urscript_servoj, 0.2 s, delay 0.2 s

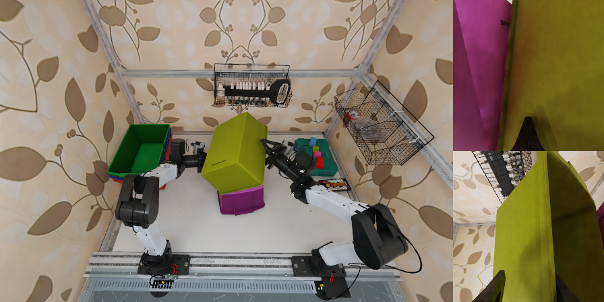R joints 23 81 42 44 -19 97, 383 -86 300, 74 67 10, 1 14 -99, 46. L joints -6 100 59 10 67 -62, 390 107 190, 23 -95 -21, 8 -19 98, 0. Camera -146 47 888, 65 2 -76, 1 -100 -1
servoj([0.3982, 1.4089, 0.7408, 0.7663, -0.3265, 1.6871]) # right
rq_move(131) # right
servoj([-0.1061, 1.7379, 1.0236, 0.1686, 1.1662, -1.0792]) # left
rq_move(255) # left

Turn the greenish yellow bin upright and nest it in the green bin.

servoj([0.4584, 1.4848, 0.7366, 0.9732, -0.2288, 1.8520]) # right
rq_move(255) # right
servoj([-0.0736, 1.7237, 1.0325, 0.0955, 1.1783, -1.0166]) # left
